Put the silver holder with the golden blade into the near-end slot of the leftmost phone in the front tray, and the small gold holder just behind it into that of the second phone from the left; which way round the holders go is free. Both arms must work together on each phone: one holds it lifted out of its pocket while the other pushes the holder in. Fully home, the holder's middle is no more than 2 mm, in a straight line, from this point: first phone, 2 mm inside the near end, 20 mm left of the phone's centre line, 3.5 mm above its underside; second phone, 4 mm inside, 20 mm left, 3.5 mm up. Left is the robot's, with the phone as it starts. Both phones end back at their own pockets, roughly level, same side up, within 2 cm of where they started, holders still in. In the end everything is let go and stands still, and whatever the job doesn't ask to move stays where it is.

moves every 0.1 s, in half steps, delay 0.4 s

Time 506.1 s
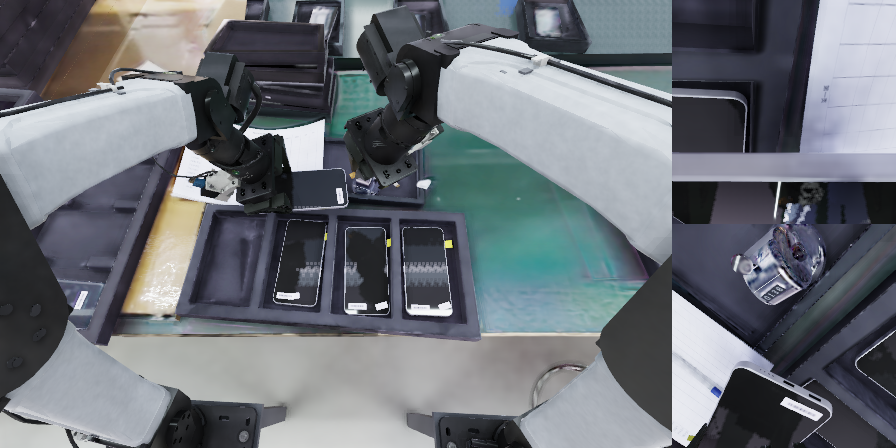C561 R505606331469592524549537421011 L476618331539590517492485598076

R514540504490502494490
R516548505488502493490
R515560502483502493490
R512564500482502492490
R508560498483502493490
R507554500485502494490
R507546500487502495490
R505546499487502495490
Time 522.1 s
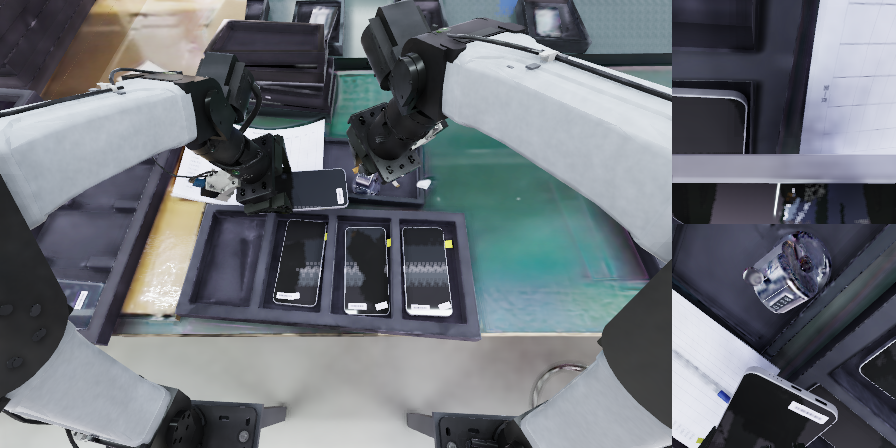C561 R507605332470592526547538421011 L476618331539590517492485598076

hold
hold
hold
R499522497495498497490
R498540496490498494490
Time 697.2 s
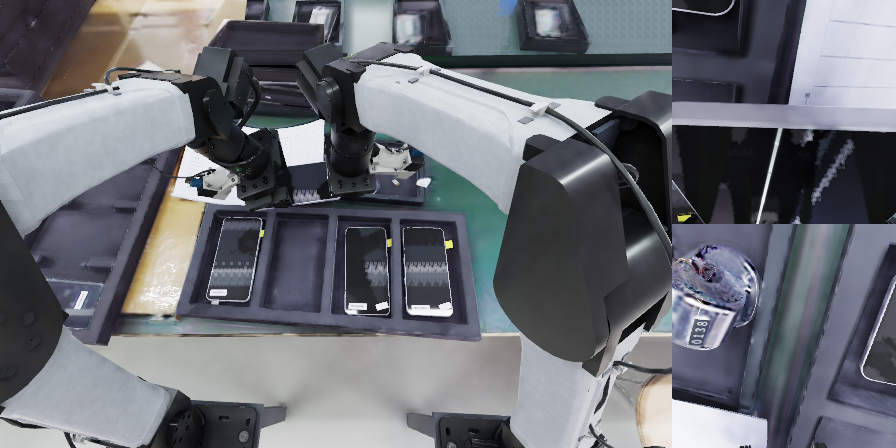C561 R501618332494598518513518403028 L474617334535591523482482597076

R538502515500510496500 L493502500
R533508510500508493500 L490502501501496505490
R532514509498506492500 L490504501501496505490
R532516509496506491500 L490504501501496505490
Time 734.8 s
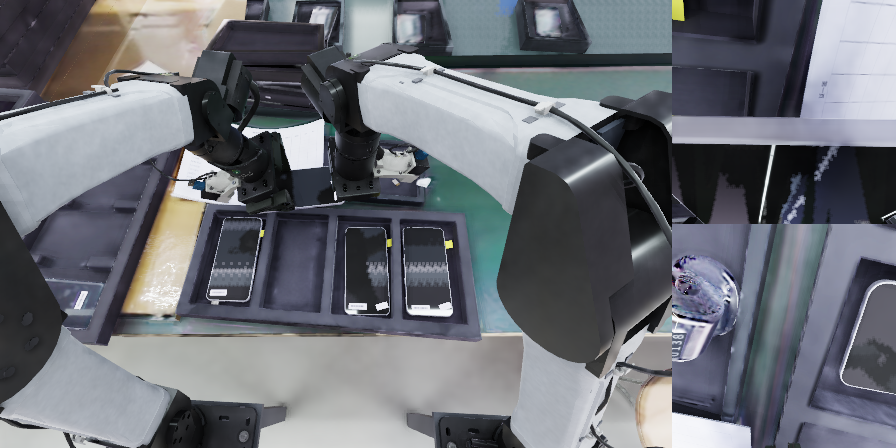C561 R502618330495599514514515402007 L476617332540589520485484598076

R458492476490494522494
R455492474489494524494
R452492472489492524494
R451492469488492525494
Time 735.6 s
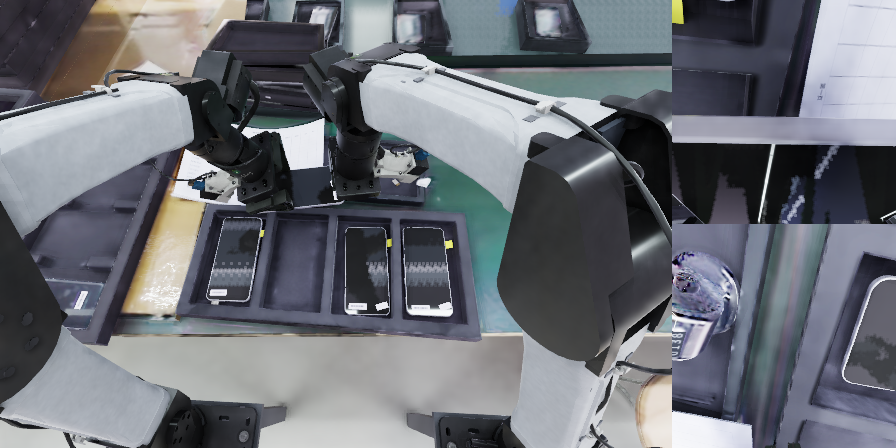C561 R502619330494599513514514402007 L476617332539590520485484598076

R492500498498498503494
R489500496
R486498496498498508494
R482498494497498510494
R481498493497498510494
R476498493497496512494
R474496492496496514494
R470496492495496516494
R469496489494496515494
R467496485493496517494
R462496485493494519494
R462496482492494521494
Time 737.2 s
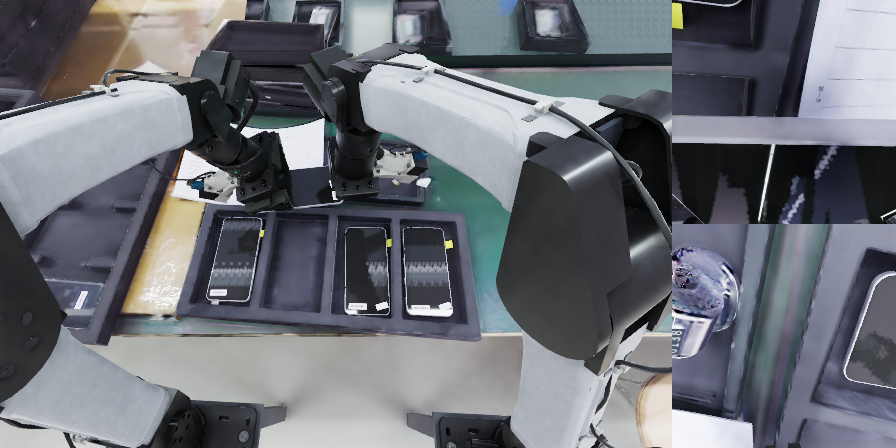C561 R501619330492599513514514402007 L475617332539590521485484598076

R449492473488492525494 L505498499
R447492472488492525494 L505498499
R444492470487490527494 L505498499
R500500500500500500494 L505498499
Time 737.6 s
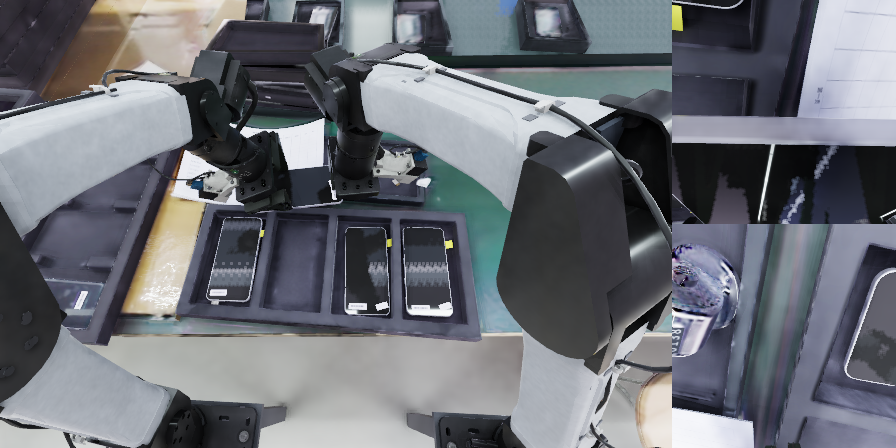C561 R501619330491599513513514402007 L475617332539590521485484598076

L505498499
L505498499
R497500498 L505498499
R497500498499500502522 L505498499
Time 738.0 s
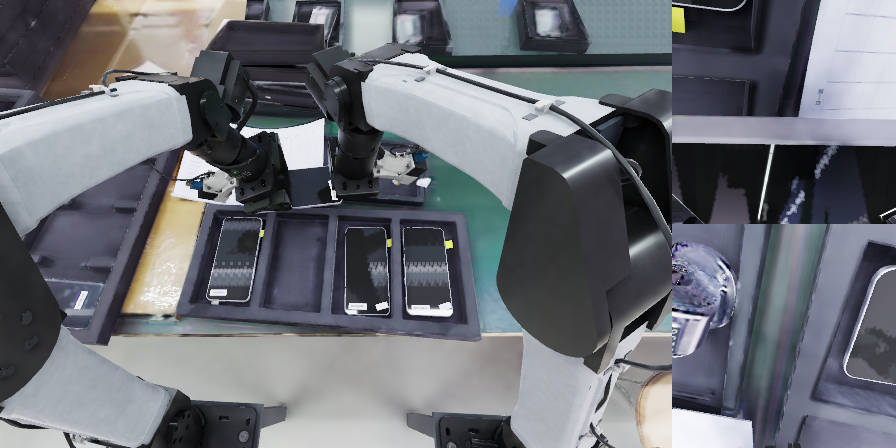C561 R501619330490599512513513402007 L475617332539590521485484598076

R497500498499500502522 L505498499
R494500499499500502516 L504498498
R493498500 L502500497
R495498501 L502500497
R495498501 L502500497
R508498509501504503500 L502500497
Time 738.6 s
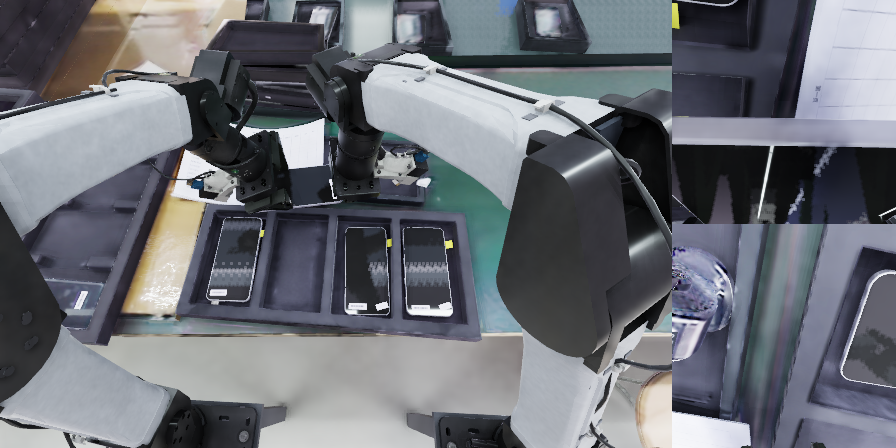C561 R502619329492599511513513402028 L475617332539589521484484597076

R520498516501506503500 L502500497
R520498516501506503500 L502500497
R525498517501508503500
R528498516499508502500 L496502500
R529500514499508502500 L492502502
R529500514500508500500 L486502504501496505490
R524498511501506498500 L485504505503496506490
R523498509501506498500 L485504505502496508490
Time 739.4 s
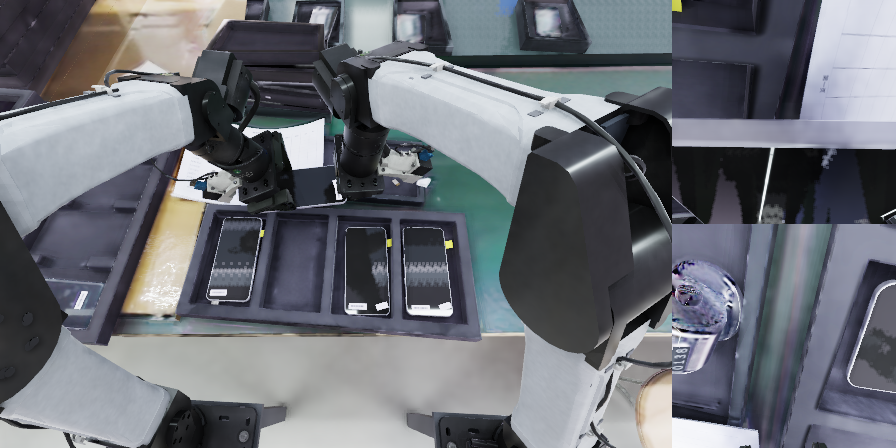C561 R504619331491599512510513401028 L477616332542588520486485598076

R522498510502506497500 L484504504502496508490
R521498508502506497500 L485504505503496506490
R523504509500504496500 L486502504501496505490
R523510504499504495500 L492502502
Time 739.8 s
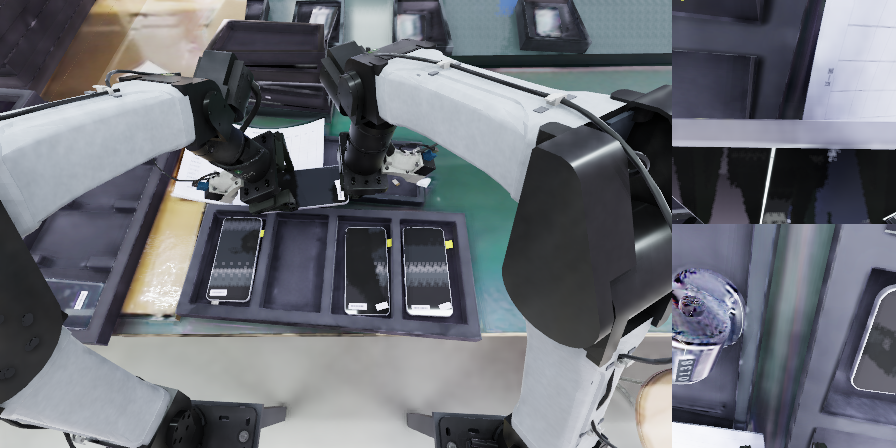C561 R504619332489599511509512401028 L478616331543588519486485598076

R520514502497504494500 L496500500
R516516500497502494500
R516518500497502494500
R514510499497502494500
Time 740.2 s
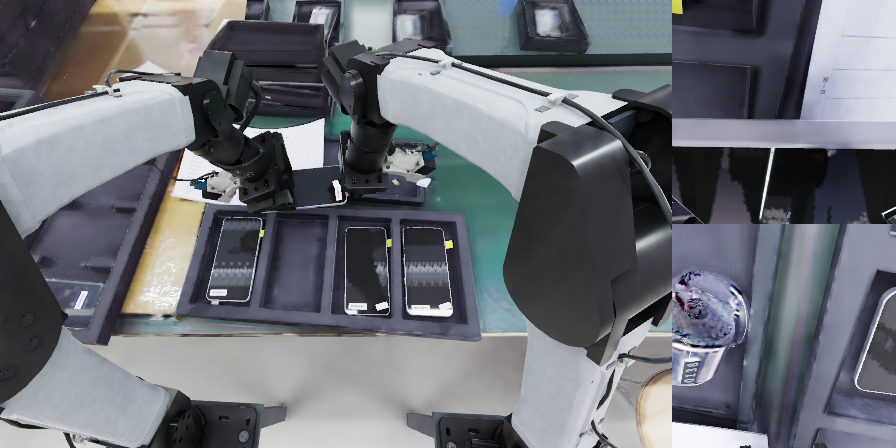C561 R505620333489599512508512401028 L476617332540589520485484598076

R515506502
R515502502
R514498504
R514496504
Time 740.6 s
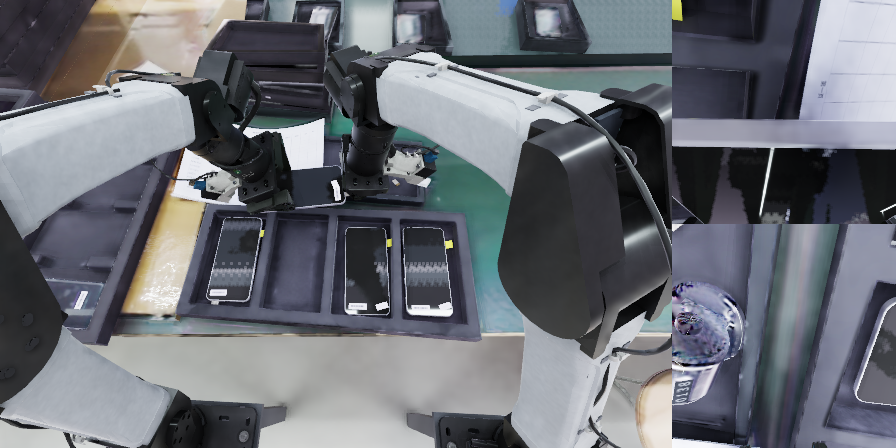C561 R505622332490599510508511401028 L476617332540590520485484598076

R514496504
R512498503
R511498502
R506498501
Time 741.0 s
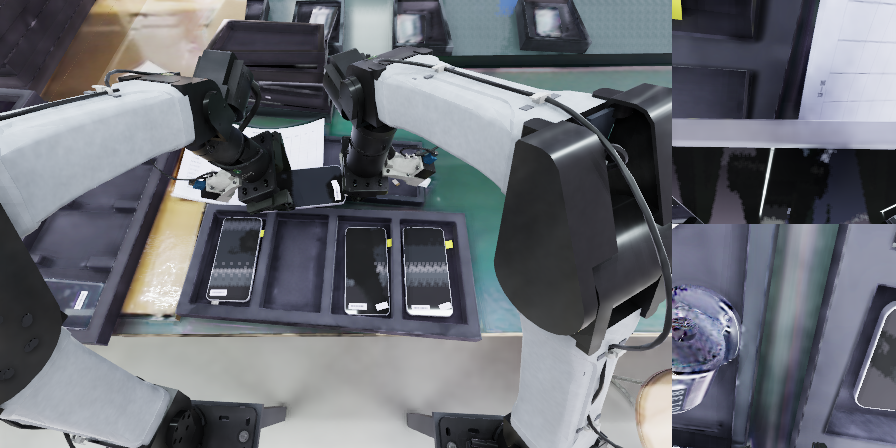C561 R505622333490599509508510401028 L476617332540589521485484598076

R504498500
hold
R500498500502500501472
R500498500502500501472
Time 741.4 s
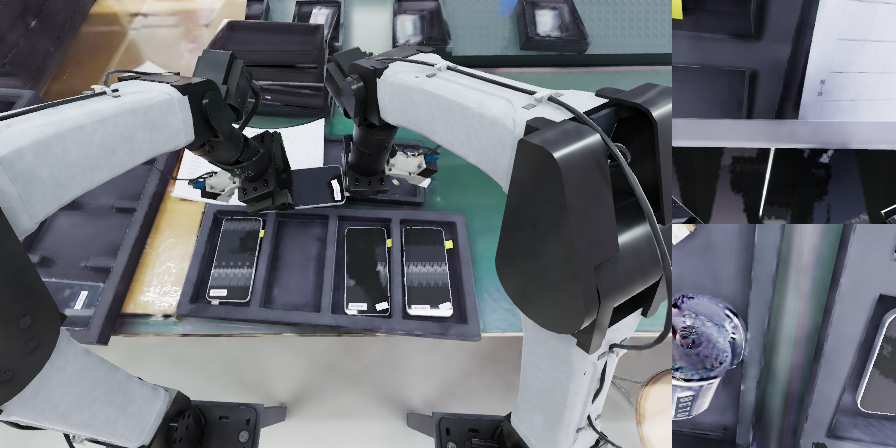C561 R507622333491599510507510401028 L476617332540589521485484598076

R499498497500500500491
hold
hold
hold
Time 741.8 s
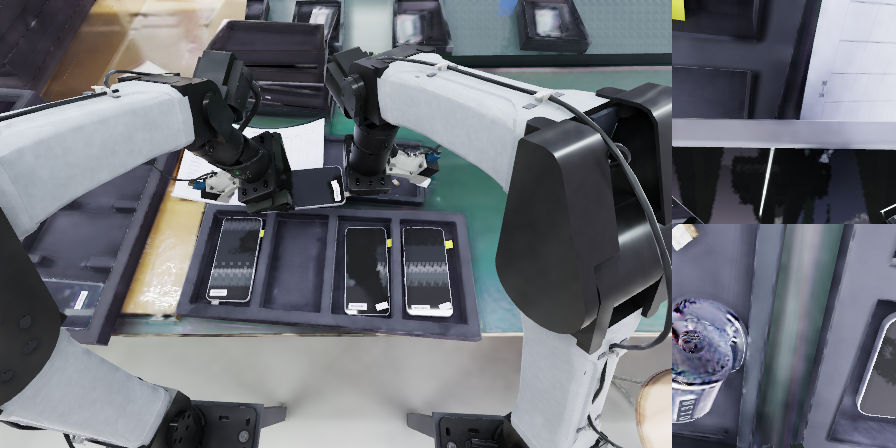C561 R507622333492599510507510401000 L476617332540589521485484598076

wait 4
R495498497498500503500
R488500493497498505500
R482498492497498510500
R478498490496496511500
R478498487493496512500
R476498486493496512500
R475498488495496513500
R473498487494496515500
R474498485492496514500
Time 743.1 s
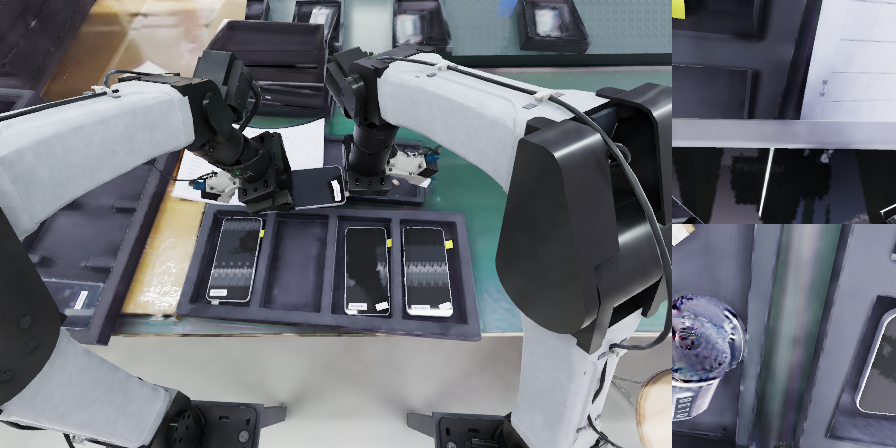C561 R506622333490599509507510401000 L476617332540589521485484598076

R472496484492496514500
R468496484493496517500
R464496482492496518500
R461494480491494520500
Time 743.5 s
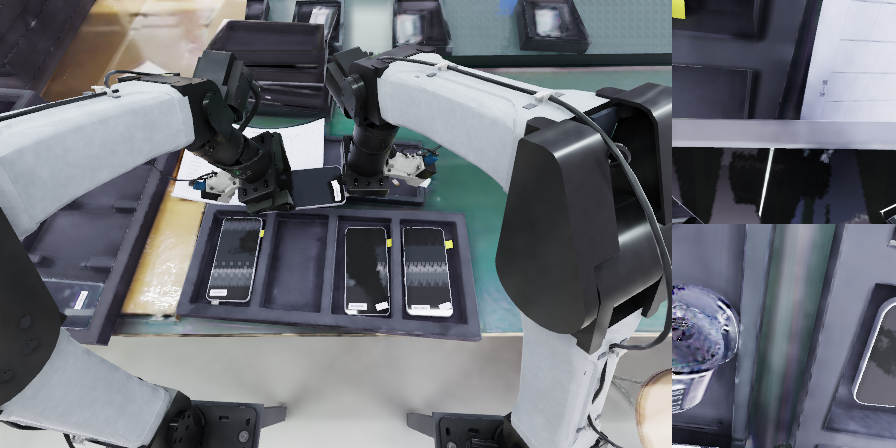C561 R505622332488599508507509401000 L476617332540589520485484598076

R458494476488494521500
R457494475488494521500
R457494478490494522500
R461494480491494520500
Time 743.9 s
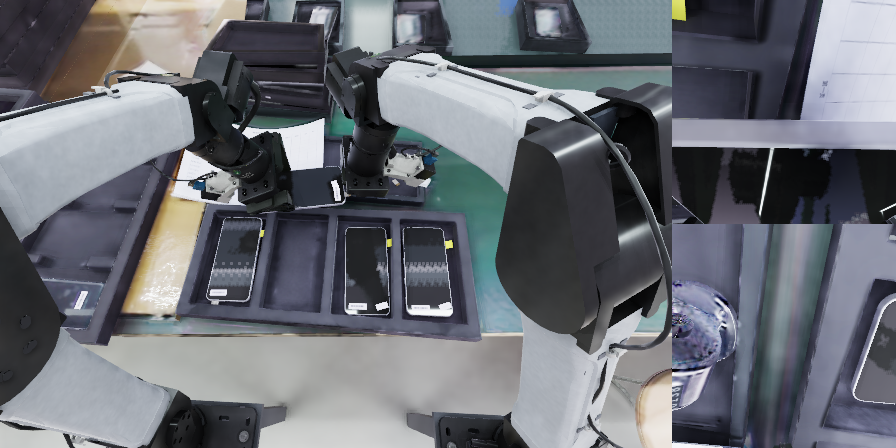C561 R505622332487599507507508401000 L476617332539590521485484598076

R457492478490494522500
R453492473489492524500
R449490473488492525500
R446490469488492525500
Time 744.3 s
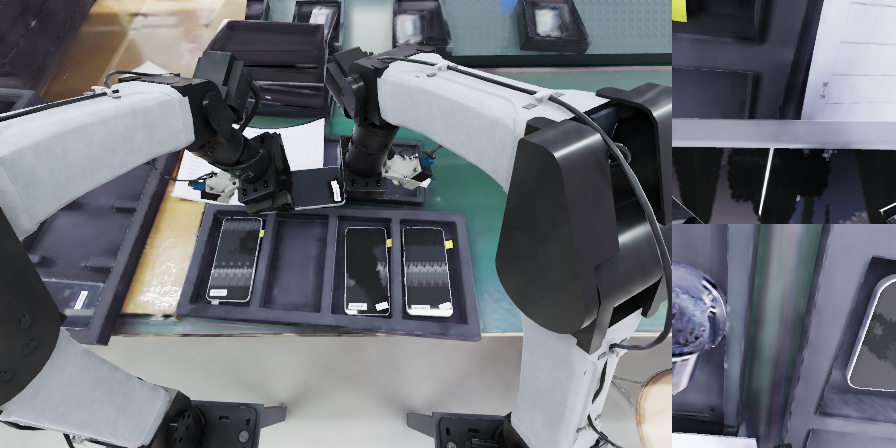C561 R503622331483598505507507400000 L476617332539590521485484598076

R500500500500500500500
R500500500
hold
R495500497
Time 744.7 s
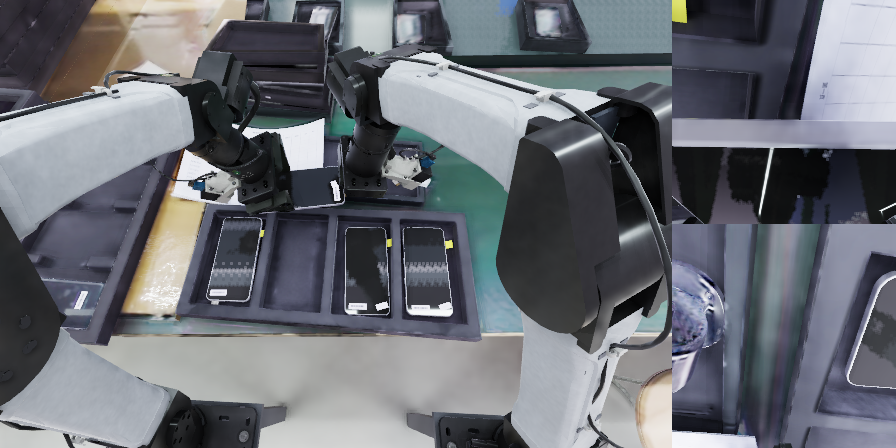C561 R503622331482598505507506400000 L476617332539590520485484598076

R495500497
R509500505502500497500
R522502510506502490500
R530500515509504484500
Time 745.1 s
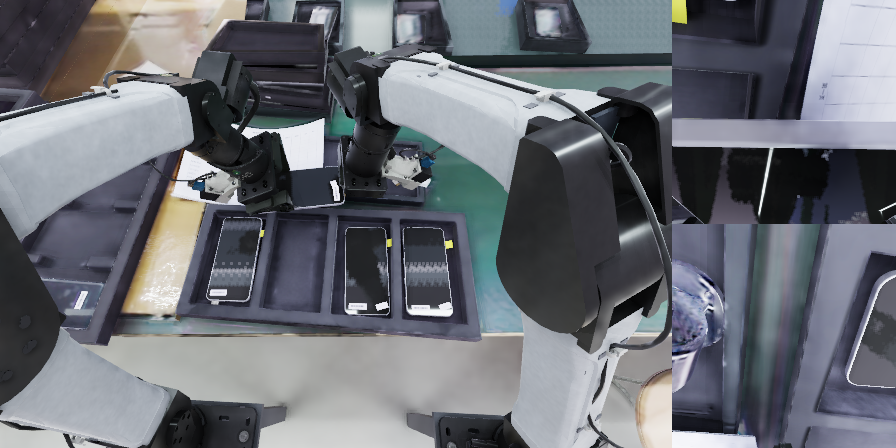C561 R503622331482598505507506400000 L476617332540589521485484598076

R534496517511504481500
R524474511512496484500 L496502502
R514452508511486488500 L496502502
R502438508514476492500 L496502502
R494428515521468496500 L496502502
R489432512522462494500 L496502502
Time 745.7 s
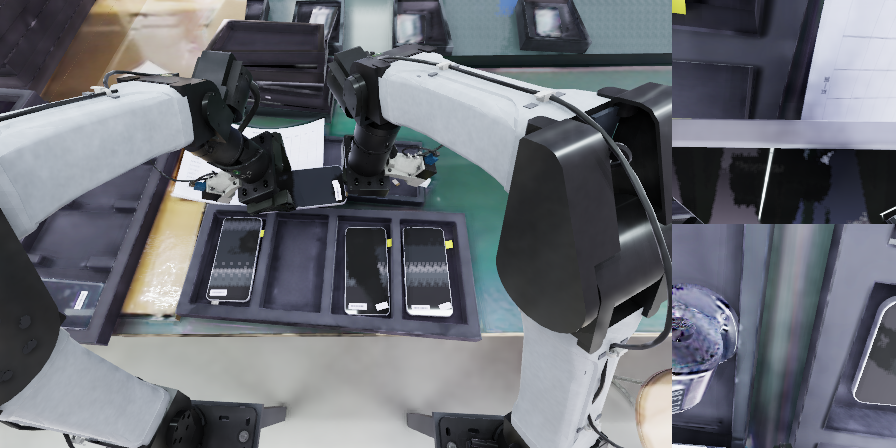C561 R506622333490599508507509401000 L477616332541589520485485598076

R484440507522458494500 L496502502
R482446503522454494500 L496502502
R483448502522454494500
R484448500522452494500
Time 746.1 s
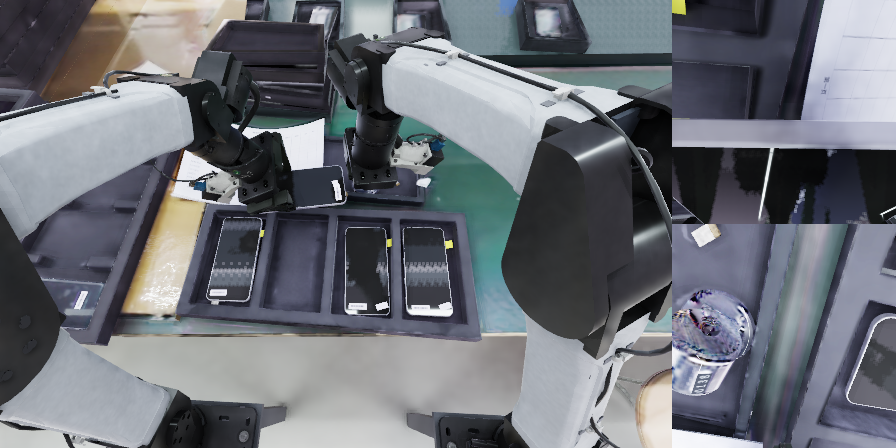C561 R508616333493599512518513403000 L476617332541589520485485598076

R484450500522452494500
R488464500516466496500
R494480499511478497500
R497490498506488497500
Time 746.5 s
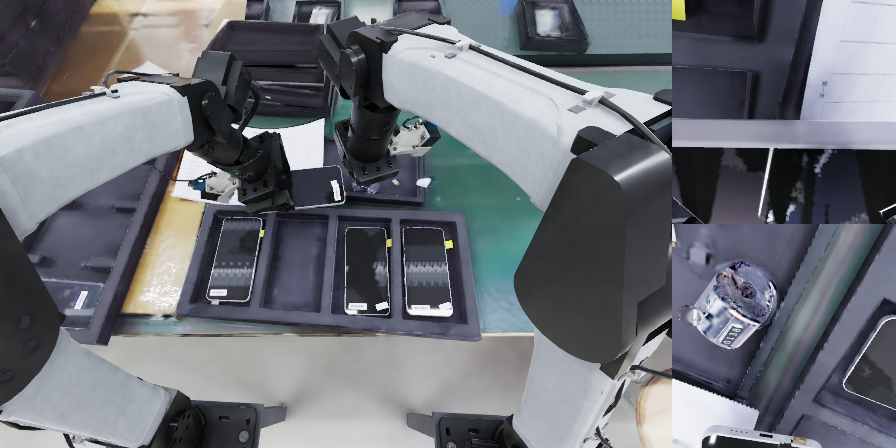C561 R506610332493598518539520410000 L476617332540589521485484598076

R498494496504492498500
R499496495504494498500
R499496495
R498496496
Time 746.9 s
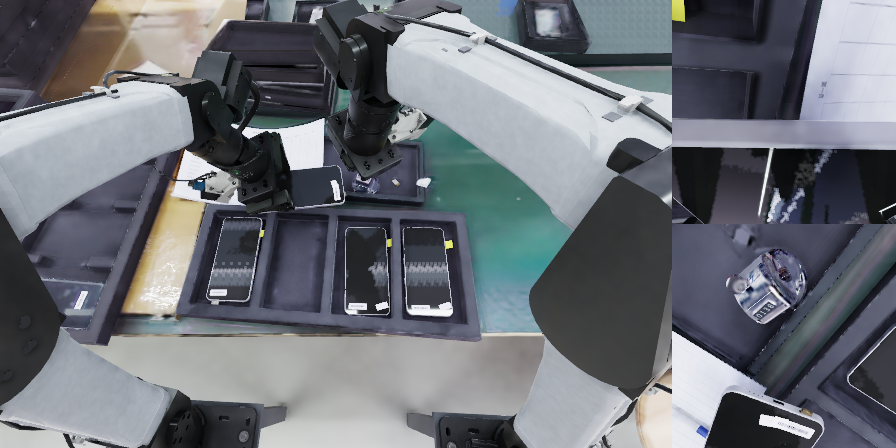C561 R505606333491597523550524417000 L476617332540589521485484598076

R498496499
hold
hold
hold
